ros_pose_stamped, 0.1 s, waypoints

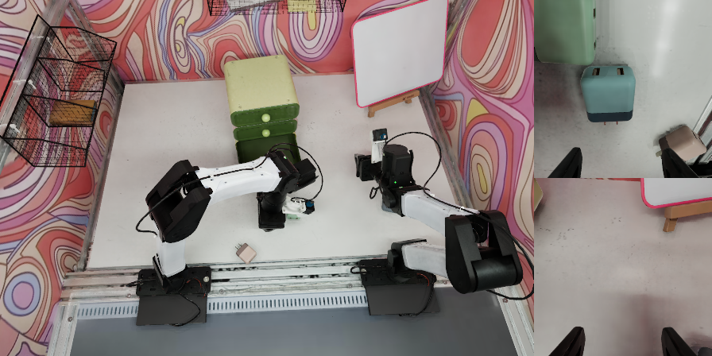R 328 -266 88, 84 8 -54, 10 -99 0, 58. L 150 43 63, -7 16 -99, -100 -2 7, 62. Camera -188 39 933, 47 0 -88, -4 -100 -2
right_pose: {position: {x: 0.3279, y: -0.2660, z: 0.0875}, orientation: {x: -0.876, y: -0.045, z: -0.480, w: 0.023}}
right_gripper: {position: 0.0577}
left_pose: {position: {x: 0.1503, y: 0.0429, z: 0.0631}, orientation: {x: -0.708, y: 0.701, z: 0.080, w: 0.032}}
left_gripper: {position: 0.0618}

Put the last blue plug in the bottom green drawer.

right_pose: {position: {x: 0.3343, y: -0.2610, z: 0.1008}, orientation: {x: -0.863, y: -0.057, z: -0.501, w: 0.030}}
right_gripper: {position: 0.0586}
left_pose: {position: {x: 0.1605, y: 0.0159, z: 0.0737}, orientation: {x: -0.708, y: 0.706, z: 0.018, w: 0.005}}
